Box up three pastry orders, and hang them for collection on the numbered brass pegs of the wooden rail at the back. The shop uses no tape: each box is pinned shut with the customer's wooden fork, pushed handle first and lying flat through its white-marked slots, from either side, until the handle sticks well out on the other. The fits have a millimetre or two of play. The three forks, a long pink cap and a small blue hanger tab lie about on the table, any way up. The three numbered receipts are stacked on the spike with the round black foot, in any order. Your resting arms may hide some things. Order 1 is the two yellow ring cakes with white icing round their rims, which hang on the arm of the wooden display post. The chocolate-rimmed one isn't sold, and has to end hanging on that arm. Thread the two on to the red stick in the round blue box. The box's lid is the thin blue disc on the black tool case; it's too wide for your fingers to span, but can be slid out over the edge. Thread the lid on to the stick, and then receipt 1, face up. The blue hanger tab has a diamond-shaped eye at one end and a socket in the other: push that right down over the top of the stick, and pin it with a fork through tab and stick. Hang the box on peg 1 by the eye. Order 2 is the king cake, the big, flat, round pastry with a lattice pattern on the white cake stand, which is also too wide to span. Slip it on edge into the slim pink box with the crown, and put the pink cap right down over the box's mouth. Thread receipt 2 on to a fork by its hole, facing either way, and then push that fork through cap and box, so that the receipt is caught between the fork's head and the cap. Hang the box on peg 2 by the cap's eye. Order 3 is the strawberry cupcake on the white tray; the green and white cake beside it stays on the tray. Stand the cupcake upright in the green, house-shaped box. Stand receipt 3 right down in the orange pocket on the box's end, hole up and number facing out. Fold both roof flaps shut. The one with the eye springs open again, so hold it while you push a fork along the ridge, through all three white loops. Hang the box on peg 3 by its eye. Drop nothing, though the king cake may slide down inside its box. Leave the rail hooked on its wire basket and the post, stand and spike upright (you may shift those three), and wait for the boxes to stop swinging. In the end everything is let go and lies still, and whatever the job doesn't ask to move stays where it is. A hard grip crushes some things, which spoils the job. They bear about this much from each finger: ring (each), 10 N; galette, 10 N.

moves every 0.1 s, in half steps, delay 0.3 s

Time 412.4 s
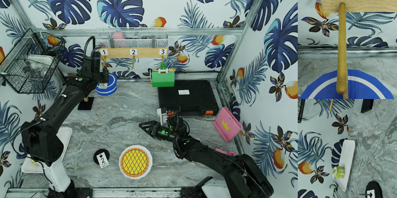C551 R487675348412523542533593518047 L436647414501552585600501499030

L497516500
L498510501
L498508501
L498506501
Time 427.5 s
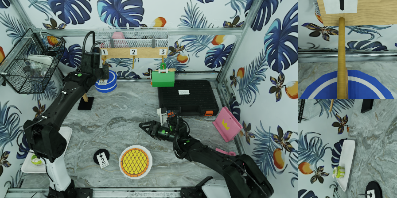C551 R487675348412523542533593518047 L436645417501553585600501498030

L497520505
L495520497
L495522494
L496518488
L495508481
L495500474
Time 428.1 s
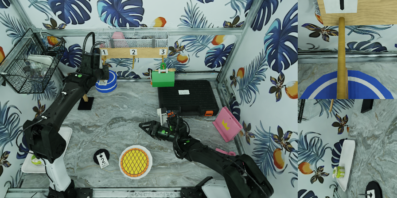C551 R487675348412523542533593518047 L436647417501552585600501498030

L495500471
L495500468
L497496467
L496486470
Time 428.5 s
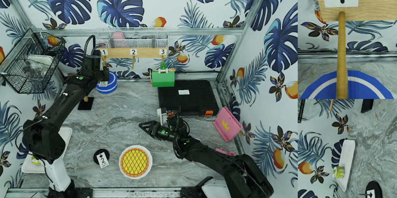C551 R487675348412523542533593518047 L436649417501552586600501499030

L496476472
L496468475
L496468475
L495470474
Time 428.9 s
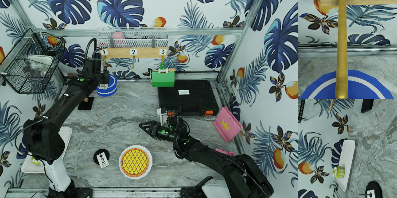C551 R487675348412523542533593518047 L436652416500554584600502499030

L495474478
L496484485
L501500494
L502516499
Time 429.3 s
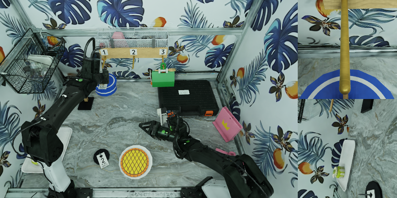C551 R487675348412523542533593518047 L435648414501552586600500499030

L501518502494500502500
L501514502
L500510503
L500510503
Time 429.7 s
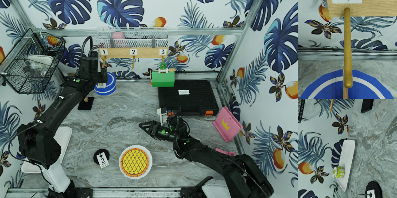C551 R487675348412523542533593518047 L435647413500551586600500500030

L500510503
L501508504
L501506504
L502504506
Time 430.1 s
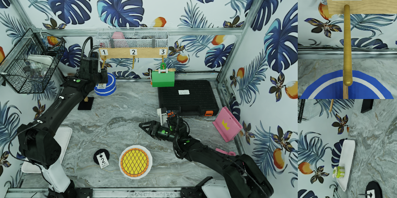C551 R487675348412523542533593518047 L435647413500552586600500500030

L502502506
L501498504
L501496502
L500496500
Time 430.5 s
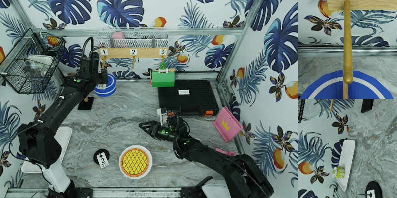C551 R487675348412523542533593518047 L435648413500553585600500500030

hold
hold
hold
hold
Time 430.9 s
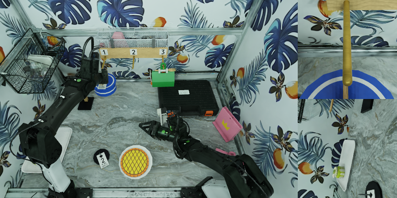C551 R487675348412523542533593518047 L435648413500553585600500500030

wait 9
L499496498498500501500
L499494498496500501500
L501486504
L501478512498502501500
L502488516498500501500
L501504514497500502500
L500518510494502502500
L498522504492500503500
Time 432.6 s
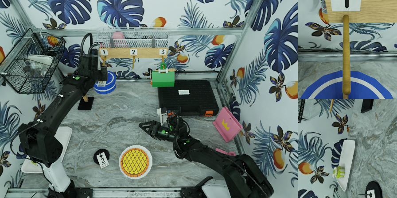C551 R487675348412523542533593518047 L435642414501550587600499500030

L500518503492502503500
L501516502494502502500
L500516503494502502500
L501514502
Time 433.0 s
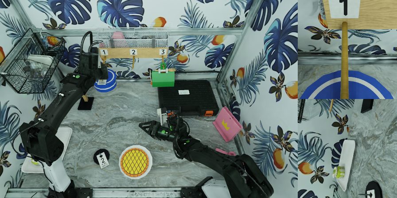C551 R487675348412523542533593518047 L436642415501550586600499500030

L501514502
L501510502
L500504500
hold
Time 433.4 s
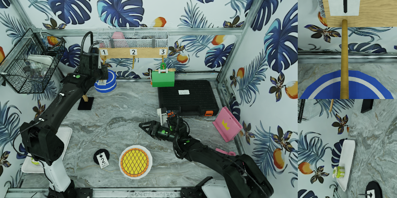C551 R487675348412523542533593518047 L436644415500552586600500499030

hold
hold
hold
hold
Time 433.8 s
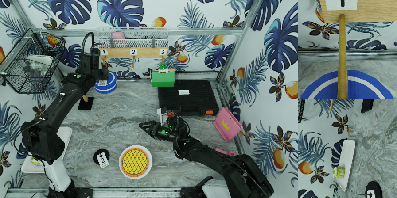C551 R487675348412523542533593518047 L436645415501553585600501498030

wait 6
L501498502
L501498504
L499498508
L498502514
L498508517
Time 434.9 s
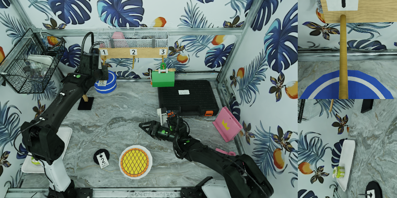C551 R487675348412523542533593518047 L436644415501553585600500498030

L499514518
L501516517
L502514519
L503514520
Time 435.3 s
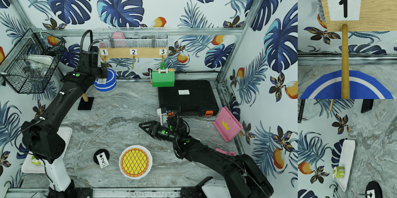C551 R487675348412523542533593518047 L435643417501551586600500499030

L503512523
L503512523
L503512523
L503512523
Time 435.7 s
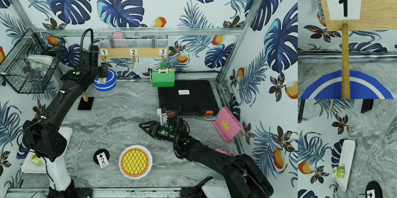C551 R487675348412523542533593518047 L435643417501553585600501499030

L503512523
L503512523
L503512523
L503512523
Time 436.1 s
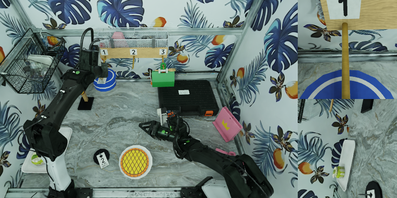C551 R487675348412523542533593518047 L435643417501554584600501498030

L503512523
L503512523
L503512523
L503512523
L503512523
L503512523
L503512523
L503512523
L504510518
L503508513506498498500
L502508503506498498500
L502510496506498498500
L501510492
L502508486
L502498480
L500490474
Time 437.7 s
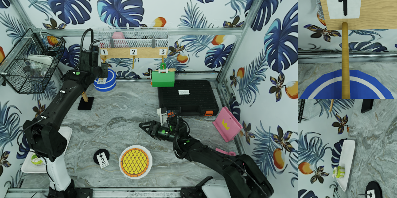C551 R487675348412523542533593518047 L435644417501554584600501498030

L500478472
L500468467506498498500
L500464467506498498500
L498468468506498498500
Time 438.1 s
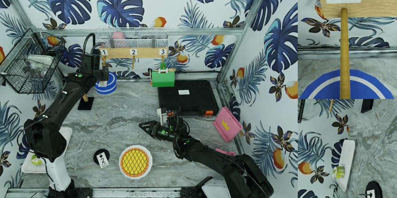C551 R487675348412523542533593518047 L435649417500555583600502498030

L498472471
L499478473
L499478476
L499478476
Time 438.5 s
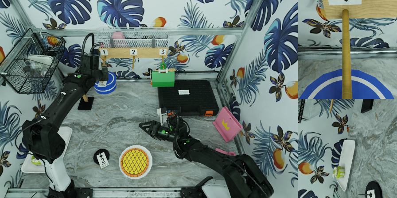C551 R487675348412523542533593518047 L435647416501554584600501498030

L499476480
L502480486
L502492493
L502508499
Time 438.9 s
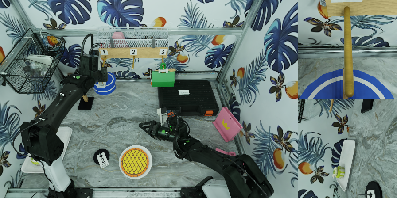C551 R487675348412523542533593518047 L434645414501553585600501499030

L500514503
L500512503
L501508504
L501508504
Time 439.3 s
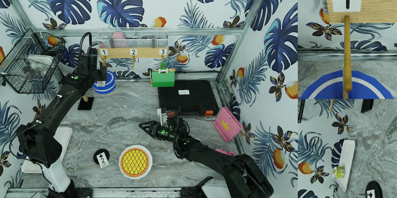C551 R487675348412523542533593518047 L435643413500552585600500499030

L501508504
L501508504
L501508504
L501508504
L501508504
R492482522501502507500 L501506504
R482462545503504513500 L500506503
R478446569504506518500 L500506503
R476434583505508522500 L501504502
R481436576505510522500
R481442576503508520500
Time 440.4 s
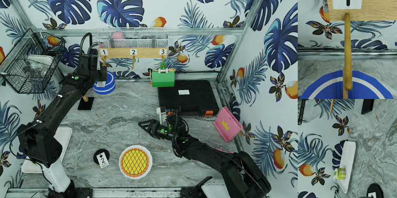C551 R485673352412521543531594517047 L435644413500552585600500500030

R480446577501510520500
R482446583501510520500
R482444583502510522500
R484442584502512522500
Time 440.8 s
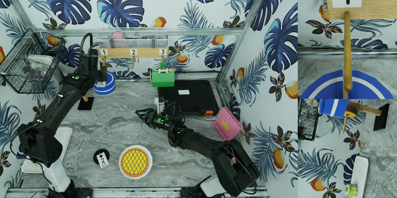C551 R482666364413513547523596516047 L435644413500553585600501500030

R487446577501512520500
R485444578503512520500
R484442584503512520500
R487450577504510518500
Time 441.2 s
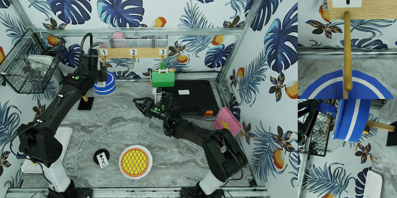C551 R478659376414505551515598516047 L435644413500553585600501500030

R492462560501508514500
R496474544500508510500
R497480535501506507500
R498484532501506507500
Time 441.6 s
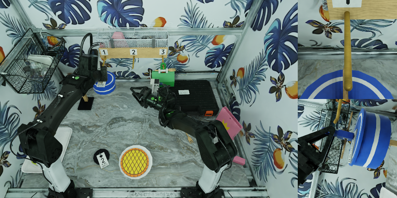C551 R475651387416497554508598517047 L435644413500553585600501500030

R498488530501504507500
R497490528499504506500
R498490527501504504500
R500488526501504504500
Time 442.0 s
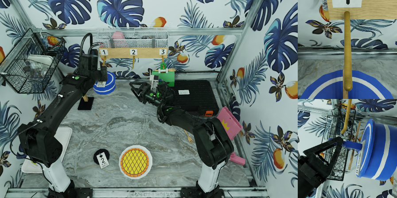C551 R474649390417495555505598517047 L435644413500553585600501500030

R500492523501504504500
R501496520
R501500517
R501498514
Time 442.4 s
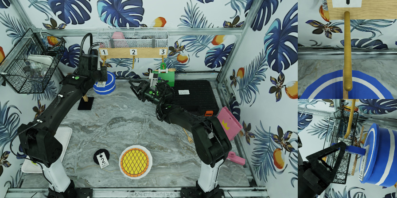C551 R473647393417493555504598518047 L435644413500553585600501500030

R503496513
R503496513
R503498510
R503500508
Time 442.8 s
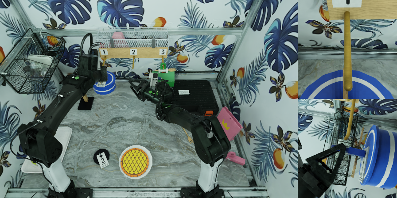C551 R473647393417493556504598517047 L435644413500553585600501500030

R501500504
hold
hold
hold
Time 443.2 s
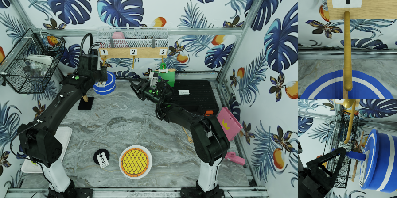C551 R473647395418493557503598517047 L435644413500553585600501500030

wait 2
L501500504
L502502506504500499500
L503508508
L503516510502500499500
L503522508
L502528509
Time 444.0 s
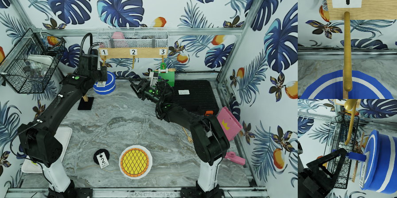C551 R473647395418492557503598518047 L435644413500552586600500500030

L501534512496502501500
L501536512
L501532514
L501526514
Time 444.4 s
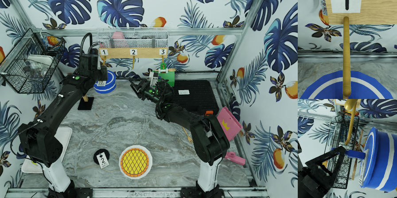C551 R473647395418492557503598518047 L435644414500551586600500500030

L500520510
L502512509
L502504506
L501502504
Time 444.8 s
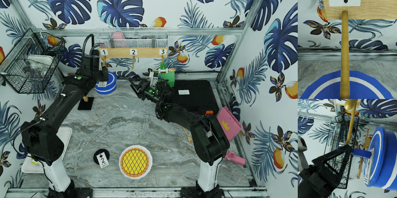C551 R473647395418492557503598518047 L436647416500553585600501499030

L504504505
L501504504
L501504504
L500504503
L497506502
L497508502
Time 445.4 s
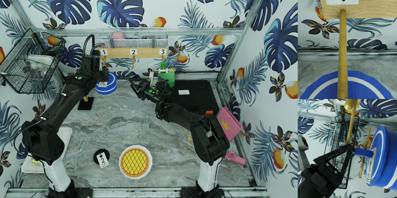C551 R473647395418492557503598518047 L436647416501552585600500498030

L496508501
L496508501
L496504498
L499504498
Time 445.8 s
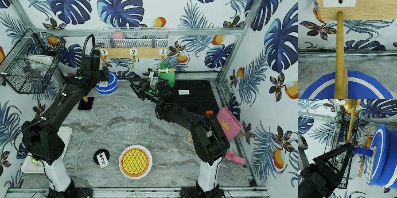C551 R473647395418492557503598518047 L436647416502552585600500498030

L499504498
hold
hold
hold
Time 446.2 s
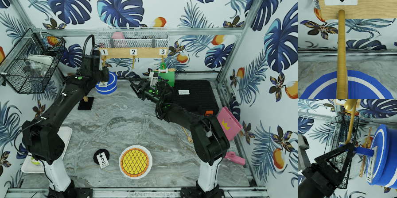C551 R473647395418492557503598518047 L436648416502552585600500498030

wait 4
L497498500
L496498501
L494498499
L496496501
L497498500
hold
L500498500
L501498502
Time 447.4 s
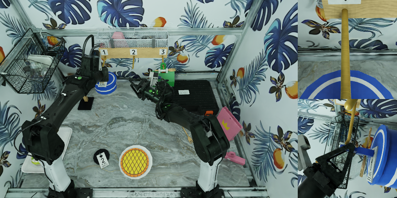C551 R473647395418492557503598518047 L435648416501552585600500499030

L501498504
L501498507
L500498510
L501498512
L501492512
L503488510
L503488510
L503488510
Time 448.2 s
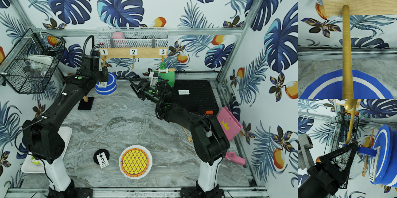C551 R473647395418492557503598518047 L435649417501554584600501498030

L503488510
L503488510
L503488510
L503488510
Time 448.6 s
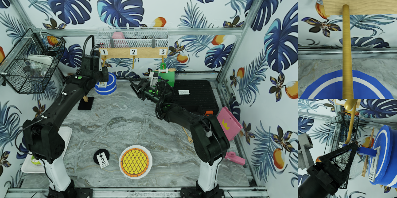C551 R473647395418492557503598518047 L435649417501554584600501498030

L503488510506500498500
L503488510507498499500
L503488510507498499500
L503488510507500499500
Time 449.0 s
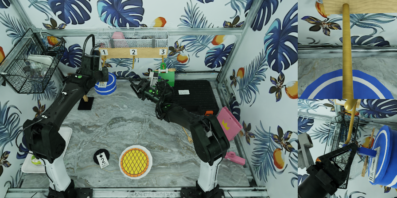C551 R473647395418492557503598518047 L435649417501555583600501498030

L503488510507500499500
L503488510507500499500
L503488510506498498500
L503488510506498498500
L503488510506498498500
L503486510506498498500
L503484510508498497500
L503482510509498498500
L504482512510498497500
